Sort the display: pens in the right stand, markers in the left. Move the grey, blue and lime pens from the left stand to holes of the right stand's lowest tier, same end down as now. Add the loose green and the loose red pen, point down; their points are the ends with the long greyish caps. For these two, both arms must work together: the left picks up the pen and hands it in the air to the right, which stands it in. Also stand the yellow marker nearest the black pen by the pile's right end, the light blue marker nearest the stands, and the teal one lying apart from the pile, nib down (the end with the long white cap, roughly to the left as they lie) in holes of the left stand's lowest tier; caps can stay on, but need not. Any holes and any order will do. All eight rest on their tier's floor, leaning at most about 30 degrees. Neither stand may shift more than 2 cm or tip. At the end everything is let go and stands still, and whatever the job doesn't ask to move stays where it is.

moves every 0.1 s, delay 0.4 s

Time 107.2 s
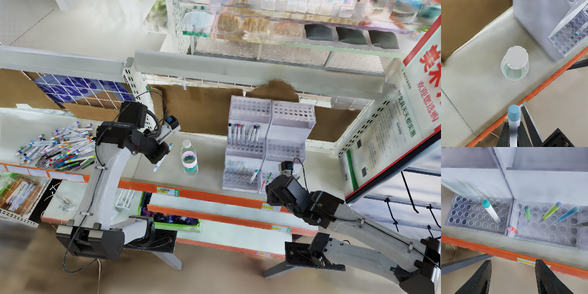C557 R549691332482575563598519506048 L460666353541584536569498427009

L572510498505506484500
L569516501505503486500
L567522504505501489500
L558522507505498491500
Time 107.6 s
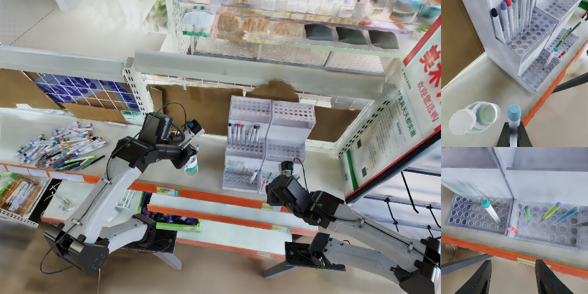C557 R549691332482575563598519506048 L488665351566565539554495416009

L551521509507496492500
L538516510507495493500
L529514509506495495500
L517516508504495497500
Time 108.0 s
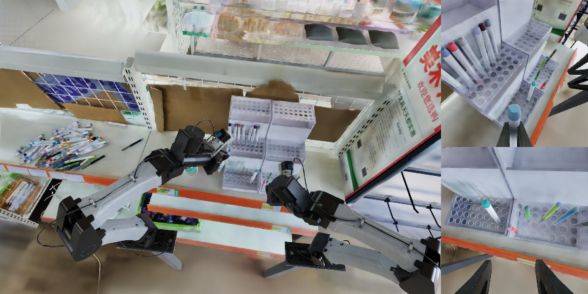C557 R549691332482575563598519506048 L515672350579549537545494411009

L510518506503496498500
L504516504501497499500
L502512502
L502501501
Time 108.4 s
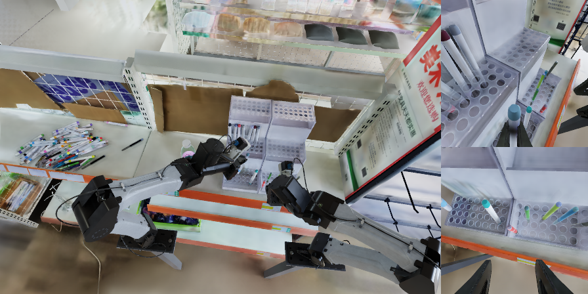C557 R549691332482575563598519506048 L527680352581541542547497412009

L502495501
L503491501
L503491501
L503491501
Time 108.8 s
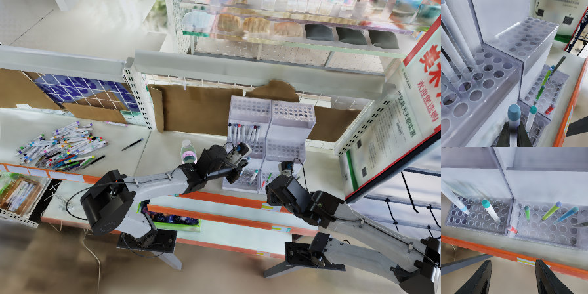C557 R549691332482575563598519506048 L527687353580542543549497413009

L502492501
L501492502
L501493501
L502493501
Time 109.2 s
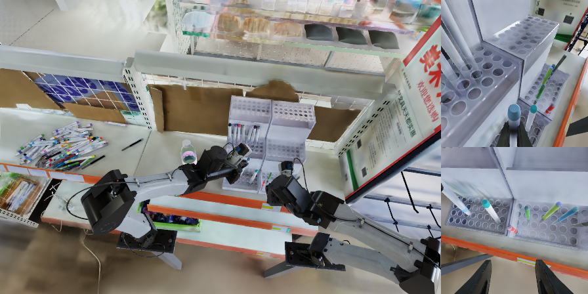C557 R549691332482575563598519506048 L528687353580541544549497413009

L502493501
L502493501
L501493501
L501493501
L501494501
L501494501
L501496501
L500497500
hold
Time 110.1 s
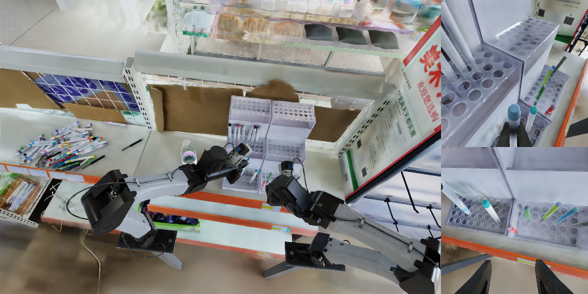C557 R549691332482575563598519506048 L528686353580541544549497413009

hold
hold
L499502499
L499506499501500501500
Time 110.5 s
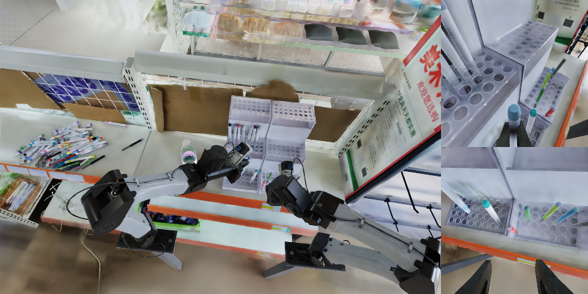C557 R549691332482575563598519506048 L528685353580540544549497413009

L498509498
L496514497
L496516497
L495519496499500503500
L495519496498500504500
L494521496498500505500
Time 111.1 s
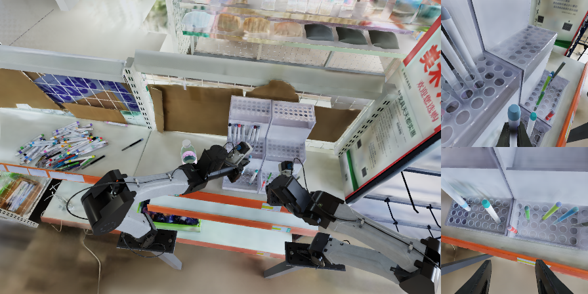C557 R549691332482575563598519506048 L529684354581537545549497413009

L494520496498500505500
L495520496498500505500
L496516497498500504500
L498511498499500503500
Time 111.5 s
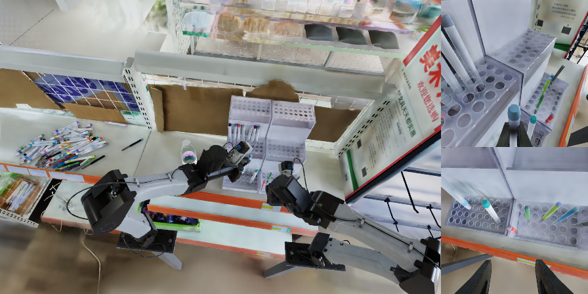C557 R549691332482575563598519506048 L529683354582535546549498413009

L498508499
L499506499
L500504500
L500503500
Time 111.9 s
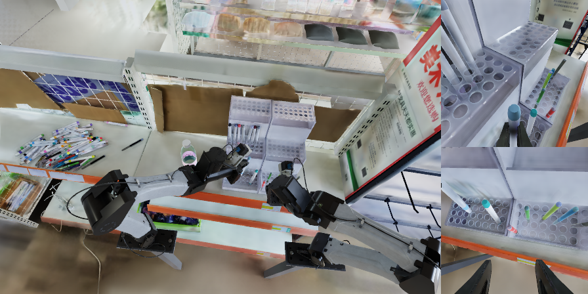C557 R549691332482575563598519506048 L528686353581538545550498413009

L500502500
L500502500
L500502500
hold
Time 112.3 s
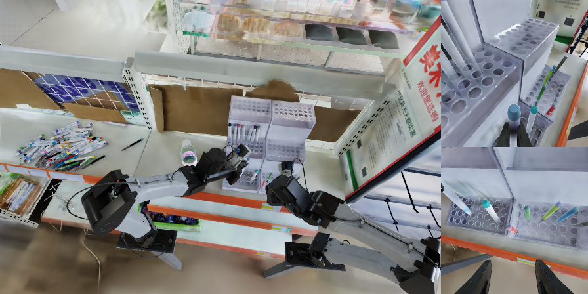C557 R549691332482575563598519506048 L528687353580539545550498413009

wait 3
L500504499
L499507499
L498510498
L498509499
L498511498
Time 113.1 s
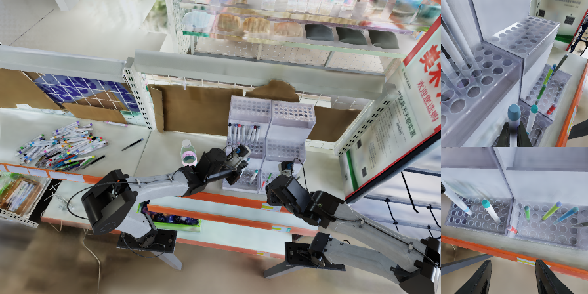C557 R549691332482575563598519506048 L527688353580540545550498413009

L498512498
L498511498
L498510499501500498500
L498508500502500497500
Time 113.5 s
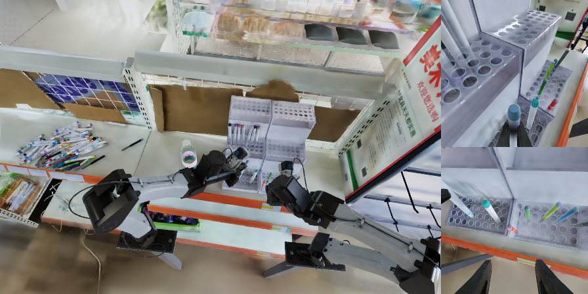C557 R549691332482575563598519506048 L527691352580540545550498413009

L498507500502500496500
L499504500502500496500
L499503500502500496500
L499502500501500497500
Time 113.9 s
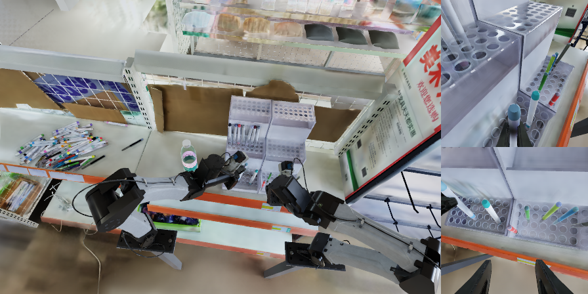C557 R549691332482575563598519506048 L526696351581538545550498413009

hold
L500498501
L501496502
L501496502
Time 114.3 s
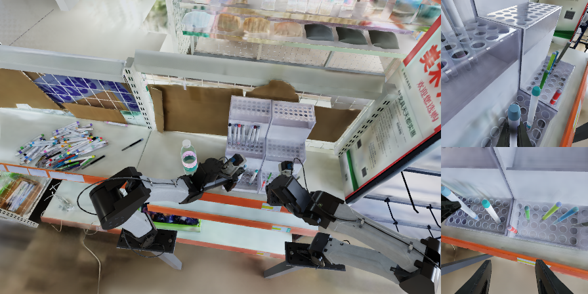C557 R549691332482575563598519506048 L526698351582534546549499413009

L501497502
L500498501
L500498501
hold
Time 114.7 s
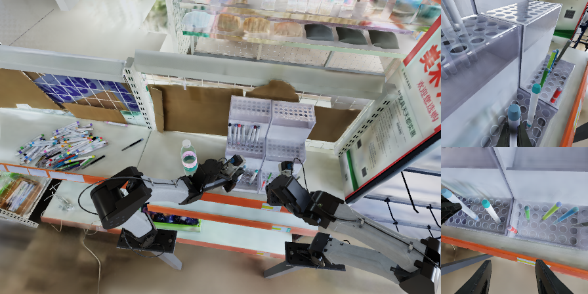C557 R549691332482575563598519506048 L526698351582534546549499413009

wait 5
L499506499501500497500
L497513497503500495500
L494523495502500496500
L493527495500500498500
L495522496499500501518
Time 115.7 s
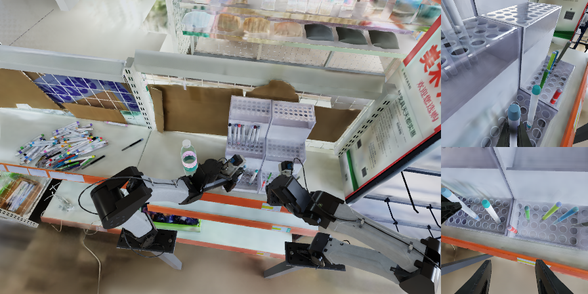C557 R549691332482575563598519506048 L526696351583531547549499413009

L496514497498500502518
L498506498499500501510
L498504498
L498505498
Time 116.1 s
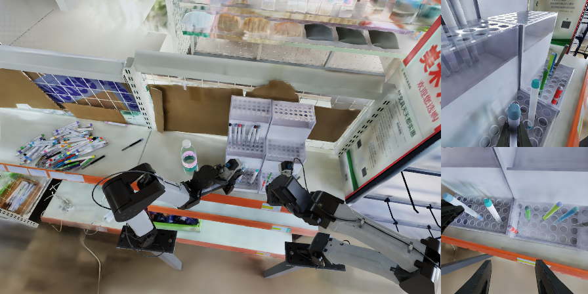C557 R549691332482575563598519506048 L525702350584524548550499413016

L498506499
L493502496
L489498493
L482488489
